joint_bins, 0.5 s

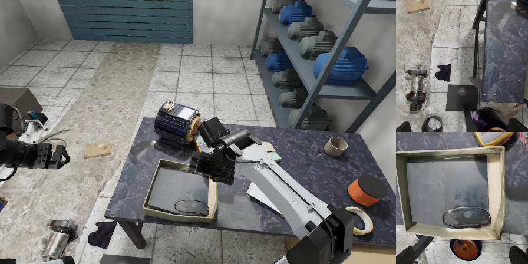R joints 33 91 89 -69 -4 44, 287 -99 203, 23 24 -94, -14 -95 -28, 94. L joints 19 77 92 -79 9 17, 278 368 282, 46 -1 -89, 0 -100 1, 94. Camera -71 -63 801, 67 -1 -74, 2 -100 2

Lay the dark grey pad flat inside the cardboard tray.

128 129 130 126 128 128 255 128 128 128 128 128 128 254
